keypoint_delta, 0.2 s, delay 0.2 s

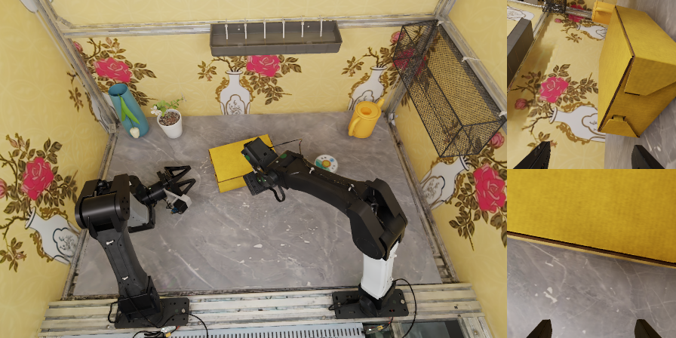R 8 800 482, -19 89 42, 88 -4 48, 60. L -227 817 513, 83 2 55, 7 99 -14, 59. Camera 919, -1 84 55, 100 2 0

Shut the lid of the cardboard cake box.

R502467482487488514487492513 L499491497498502505499492500
